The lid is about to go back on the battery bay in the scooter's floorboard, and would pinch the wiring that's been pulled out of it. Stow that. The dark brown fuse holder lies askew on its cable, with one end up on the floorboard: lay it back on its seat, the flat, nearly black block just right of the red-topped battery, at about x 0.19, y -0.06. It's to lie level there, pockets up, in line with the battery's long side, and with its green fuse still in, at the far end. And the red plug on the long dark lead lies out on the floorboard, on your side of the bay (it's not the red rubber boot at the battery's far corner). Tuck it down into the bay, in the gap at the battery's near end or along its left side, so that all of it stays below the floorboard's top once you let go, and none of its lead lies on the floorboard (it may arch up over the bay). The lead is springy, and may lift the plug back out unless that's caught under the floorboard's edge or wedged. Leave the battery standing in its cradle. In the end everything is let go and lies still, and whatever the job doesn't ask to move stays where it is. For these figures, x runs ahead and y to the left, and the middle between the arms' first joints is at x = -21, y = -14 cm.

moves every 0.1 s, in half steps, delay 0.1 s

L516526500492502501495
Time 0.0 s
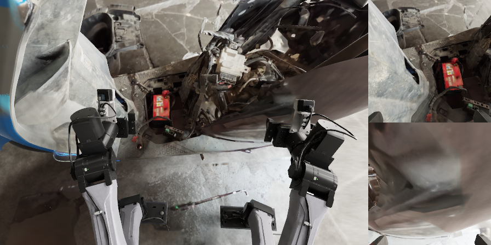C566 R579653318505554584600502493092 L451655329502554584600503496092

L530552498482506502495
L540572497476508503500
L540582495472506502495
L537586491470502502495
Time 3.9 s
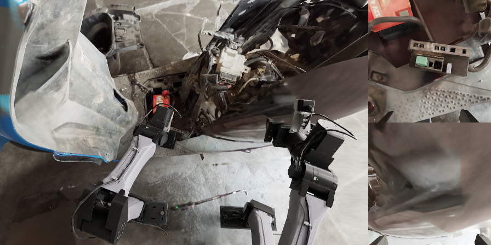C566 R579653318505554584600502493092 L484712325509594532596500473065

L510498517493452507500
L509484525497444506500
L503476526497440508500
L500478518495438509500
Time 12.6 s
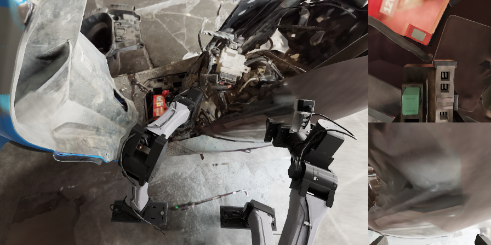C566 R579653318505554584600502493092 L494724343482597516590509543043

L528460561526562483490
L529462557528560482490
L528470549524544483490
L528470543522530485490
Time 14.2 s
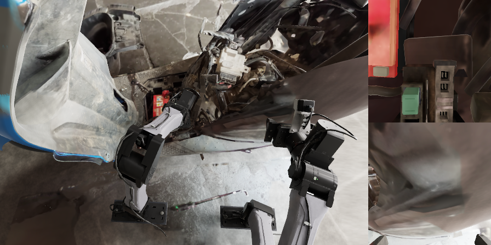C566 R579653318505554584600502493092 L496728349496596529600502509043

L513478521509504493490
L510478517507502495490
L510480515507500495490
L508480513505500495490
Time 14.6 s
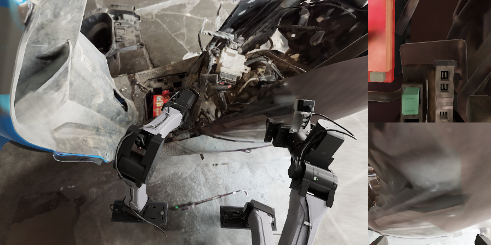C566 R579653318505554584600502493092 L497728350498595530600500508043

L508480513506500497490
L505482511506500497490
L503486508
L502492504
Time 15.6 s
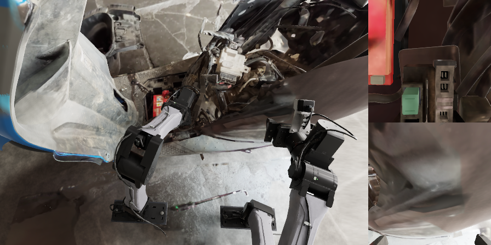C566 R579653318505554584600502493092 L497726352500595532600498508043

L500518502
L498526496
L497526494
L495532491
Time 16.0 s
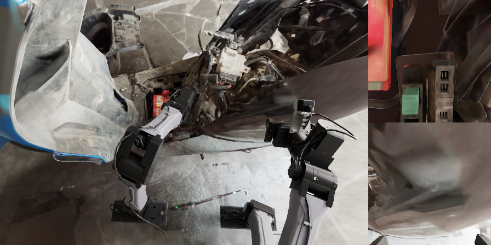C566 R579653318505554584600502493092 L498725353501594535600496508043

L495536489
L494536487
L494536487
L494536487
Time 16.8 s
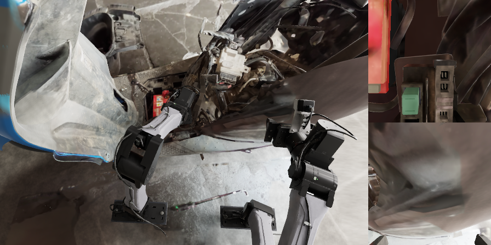C566 R579653318505554584600502493092 L498726354502593536600495508050

L495526489
L495524489494498503500
L495522489494498503500
L495518491494498503500
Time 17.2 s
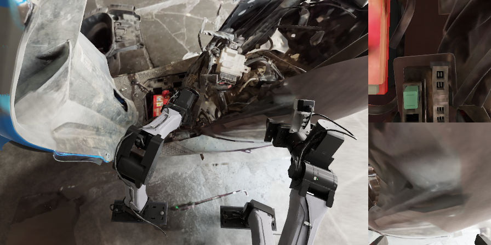C566 R579653318505554584600502493092 L498728353502593537600495508057

L497512492
L498504496
hold
hold
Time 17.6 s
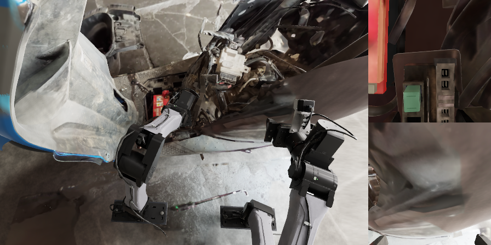C566 R579653318505554584600502493092 L498729353501594535600496508057

L500468498
L502438498
L500408498
L501380504
L480388501498510500500
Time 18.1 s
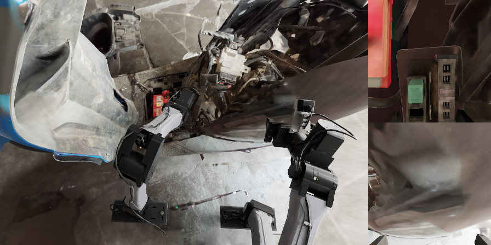C566 R579653318505554584600502493092 L498726352499595532600498509057

L459408491488520504500
L435442480477530507493
L422464472469538508493
L425474467465546509491
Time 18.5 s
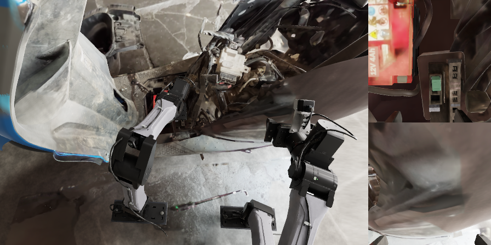C566 R579653318505554584600502493092 L490717353499596528600500505053

L429478467465550507495
L433486466463552507493
L431496462459552507495
L430498460456552506493
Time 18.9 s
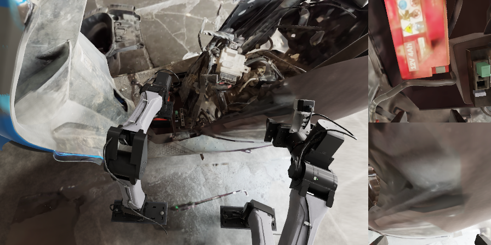C566 R579653318505554584600502493092 L476716351496599515599506488043

L430496460456552506495
L457490465466542502500
L459488465468538502495
L461486465470536502495
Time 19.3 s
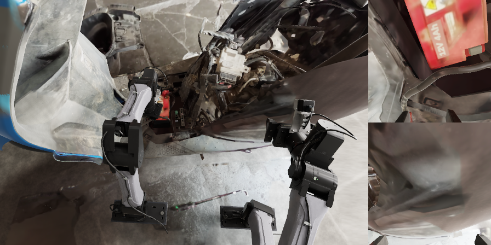C566 R579653318505554584600502493092 L465717349493600499595507470037

L458486469470534502500
L466488472476526501500
L468486474478524503495
L472486473480522503495
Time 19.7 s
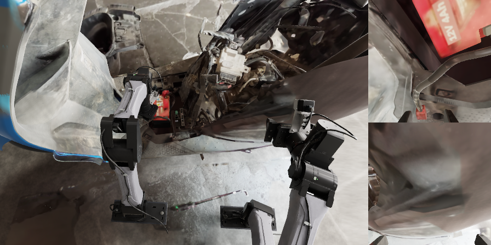C566 R579653318505554584600502493092 L459718347492599491591504458032

L473484477480520503500
L473484477480518503500
L475486477480516503500
L477484477482516502500
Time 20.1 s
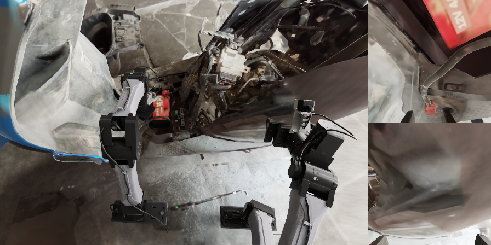C566 R579653318505554584600502493092 L456718346489599487588503452029

L477484477482516502500
L479484476482514502500
L485484478484512502500
L491484479486510500500
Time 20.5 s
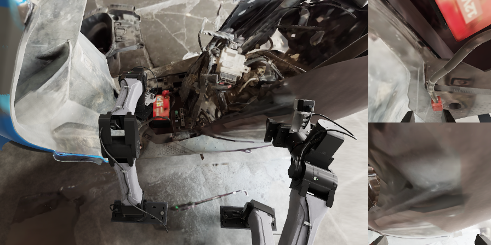C566 R579653318505554584600502493092 L453718345487598484585503448029

L495484480488508500500
L495482480488506500500
L496484482488506500500
L496486482490504499500
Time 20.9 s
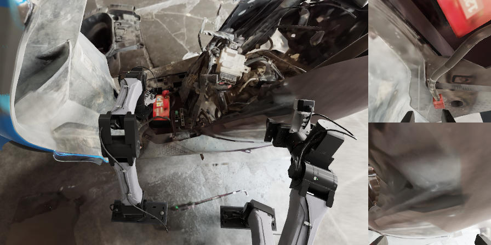C566 R579653318505554584600502493092 L452717345486598483584502446029

L498492482490502499500
L498496484492502499500
L501498492
hold
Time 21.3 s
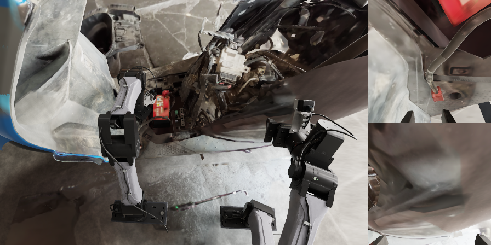C566 R579653318505554584600502493092 L452716343486597479583500445029

hold
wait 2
L500524502
L500542500502502500500
L500550500
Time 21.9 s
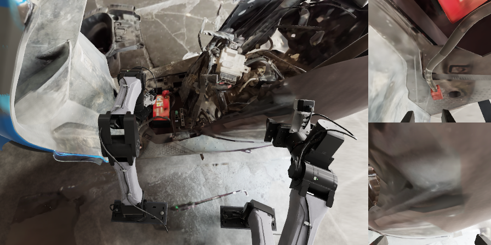C566 R579653318505554584600502493092 L452716342486597478583499444029

L498558498
L496554502
L497548504506502499500
L495542507506502499500
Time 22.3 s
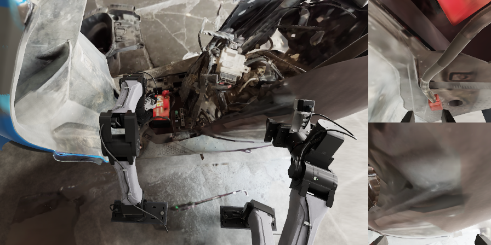C566 R579653318505554584600502493092 L452722340486596477583498444029

L497538506506502501500
L497538504
L496534502
L496532502
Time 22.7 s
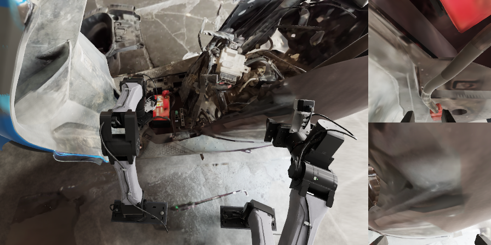C566 R579653318505554584600502493092 L451726341486596477582499443029

L496530501
L498528500
L498524500
L498520502504500499493
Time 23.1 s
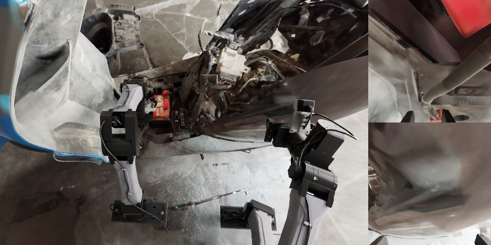C566 R579653318505554584600502493092 L451728340486596478582499443029

L498520502504500499493
L498520500
L498514500
L499508504
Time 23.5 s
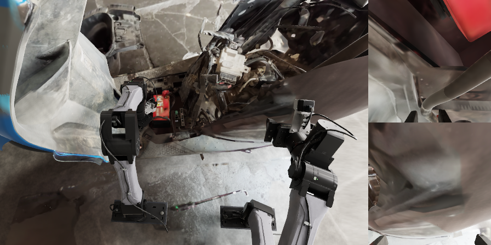C566 R579653318505554584600502493092 L451729340486597478582499443023

L501502504
L500500502502500500477
L500500498500500500477
L500500498498500500493
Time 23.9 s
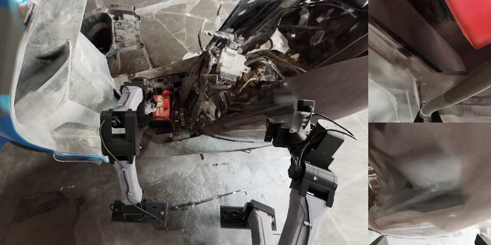C566 R579653318505554584600502493092 L451730341486597480582500443008

L500498498498500500493
L500498498500500500493
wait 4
L510478503
L519456510
L524450511506486497493
L526450515512472496493
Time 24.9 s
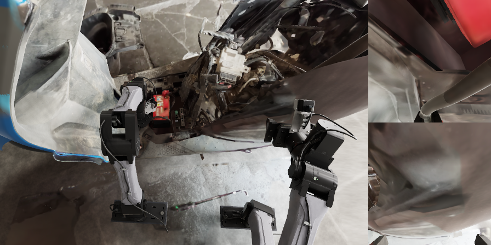C566 R579653318505554584600502493092 L451729341486597480582500443008

L532456510517460494493
L536454512523452493493
L540452513529450490493
L542452517533448490493
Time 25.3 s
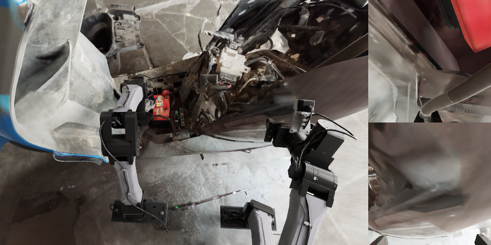C566 R579653318505554584600502493092 L453727341489597481590502456008

L544454527537446489493
L543458537539444489493
L543458539541444487493
L544456543543444486493
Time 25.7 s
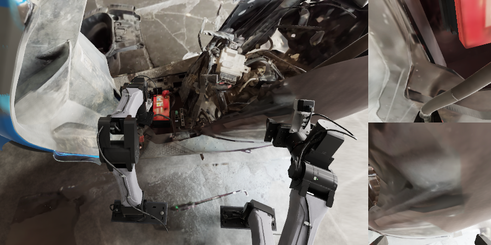C566 R579653318505554584600502493092 L456725340493599487598504478008

L544454547545446486493
L545454553547446486493
L544452559549446488493
L543452565553448489493
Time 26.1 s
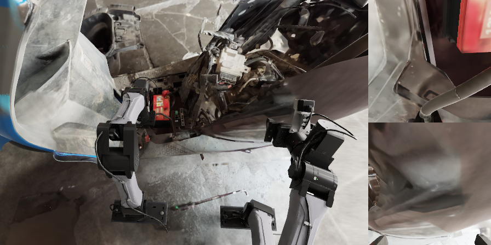C566 R579653318505554584600502493092 L460724340495600496600505502008

L540448578560452494493
L536444590564456498493
L529440601569458501493
L526438608571458503493
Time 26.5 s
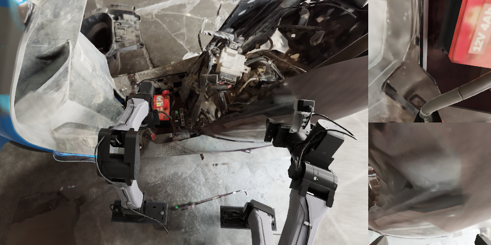C566 R579653318505554584600502493092 L464724343493599508598505522008

L520438596563468500493
L520436596564468500493
L520434596569468501493
L522432590564472500493
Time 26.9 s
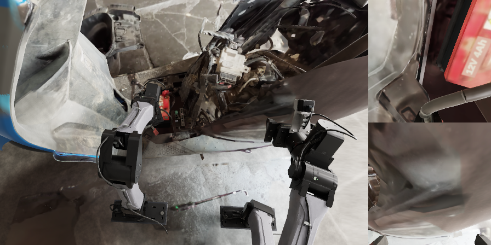C566 R579653318505554584600502493092 L465725348486597519594507534008

L524434590564478500493
L523438588564482498493
L523438584560484498493
L527436581560486496493
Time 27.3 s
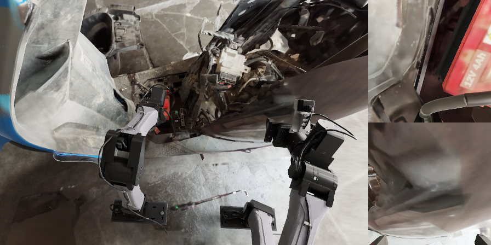C566 R579653318505554584600502493092 L465727350478594527591509541008

L528436581560488496493
L528440575560490496493
L528436575556490493493
L528430575551492491493
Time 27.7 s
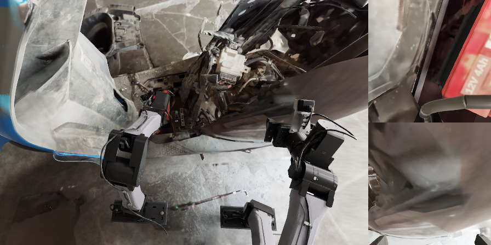C566 R579653318505554584600502493092 L465729351473590534589510544008

L530424575549494488493
L529426571545494488493
L529428567543494488493
L529428567543494488493
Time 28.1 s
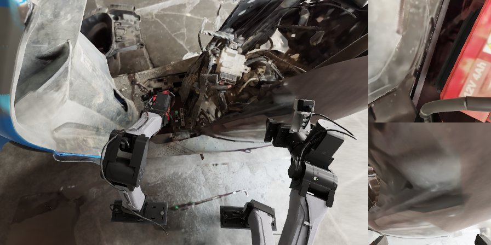C566 R579653318505554584600502493092 L466729352472589537589509545008

L526432565541496489493
L520444558535498489493
L514460549527498492493
L509470541521498493493
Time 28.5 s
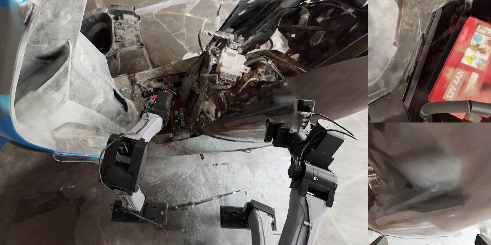C566 R579653318505554584600502493092 L468723356474585545588502547008

L508476533518498496493
L506478528514500496493
L505482522510500497493
L502484518508500499493
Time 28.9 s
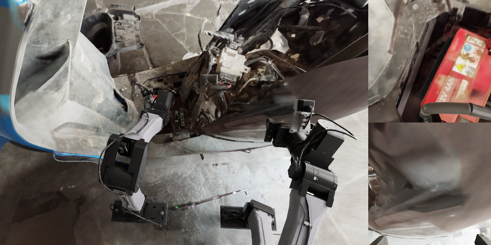C566 R579653318505554584600502493092 L469722358475583549588499548008

L502486514506500499493
L502488512
L501490508
L501494506
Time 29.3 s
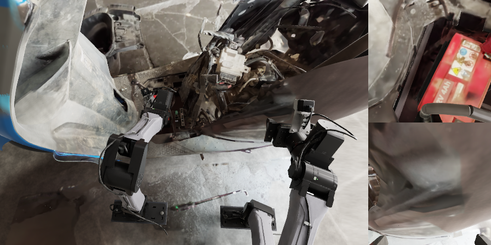C566 R579653318505554584600502493092 L469721360475583551588497548008

L499494504
L499496504
L499496504
L499496504
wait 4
L501508490498502498493
L503520475496502497493
L506530465494504497493
L506542451489504495493
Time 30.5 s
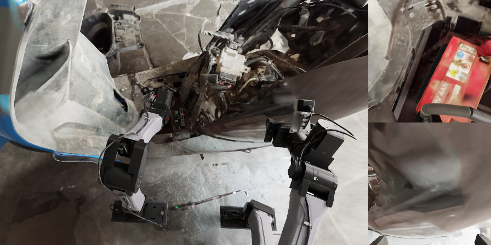C566 R579653318505554584600502493092 L469720360476582552588496547008

L506556439485506496493
L509564432483506494493
L513570432481508492493
L513574432479508493493
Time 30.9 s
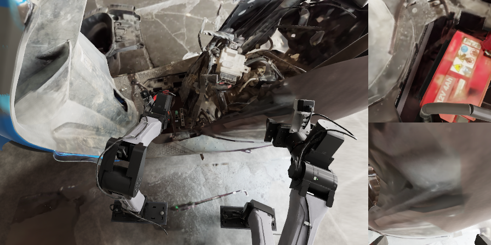C566 R579653318505554584600502493092 L469721357476581553588495547008

L516582435477508493493
L516588435477508493493
L516592437477506495493
L514596438475506495493
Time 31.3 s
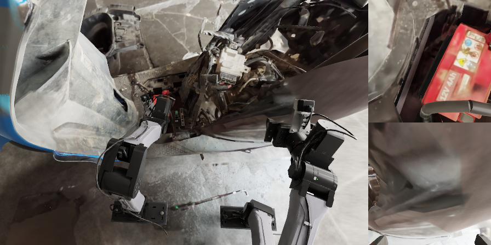C566 R579653318505554584600502493092 L469724356477580555588493547008

L514598438473508495493
L512596436469508498493
L509602432467508498493
L511604430466508498493
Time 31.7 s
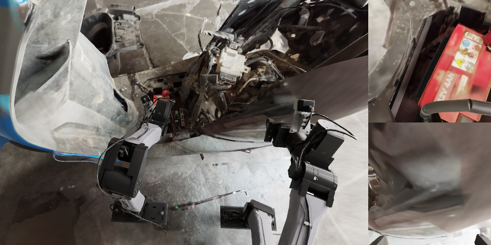C566 R579653318505554584600502493092 L470725357478579558588490546008

L511608426466508498493
L508610424466508498493
L510608424464508499493
L511604426464508499493
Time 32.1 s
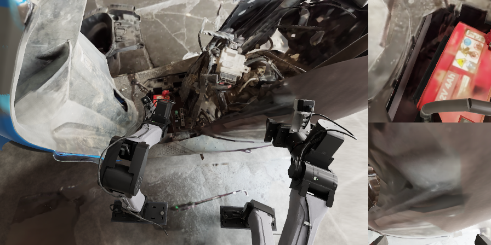C566 R579653318505554584600502493092 L470727357478578559588489546008

L511600426464508499493
L509598426464508501493
L509598426464508501493
L509598426464508501493
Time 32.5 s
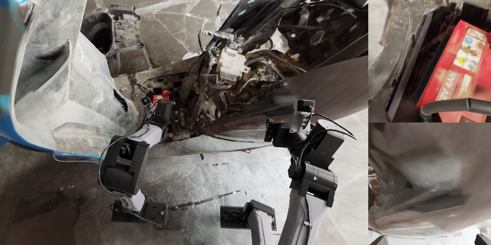C566 R579653318505554584600502493092 L470728357478578559588489547008

L509598426464508499493
L509598426464508499493
L509598426464508499493
L507580429464508499493
L505562429464508499493
L505544431464508499493
L503528431464510499493
L502510435466508498493
